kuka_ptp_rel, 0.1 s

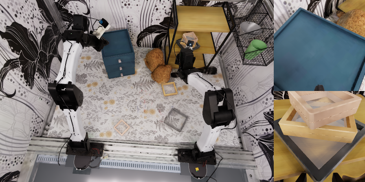R joints 14 112 78 8 25 11, 563 -241 178, 89 -22 -39, -23 -97 3, 30. L joints 1 121 131 -61 32 30, 526 222 281, 55 -50 -67, -67 -74 1, 0. Camera -87 18 922, 45 3 -89, 6 -100 0

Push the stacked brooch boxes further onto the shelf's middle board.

R: PTP_REL {A1 0.00, A2 0.10, A3 0.20, A4 -0.13, A5 -0.03, A6 -0.01}
R: GRIP(29.7)
